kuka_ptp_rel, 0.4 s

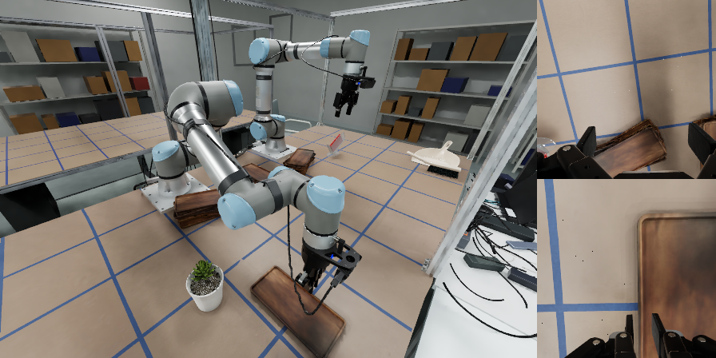R joints 82 -43 65 -113 -90 -8, 789 -348 47, 0 0 -100, 0 -100 0, 22. L joints -86 -91 -87 -92 88 12, 505 267 354, -6 -4 -100, -12 -99 5, 87. Camera 958 -691 592, -61 62 -50, 72 70 0

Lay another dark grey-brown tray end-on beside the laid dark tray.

R: PTP_REL {A1 2.27, A2 -2.09, A3 2.66, A4 -0.53, A5 -0.13, A6 2.16}
R: GRIP(22.3)
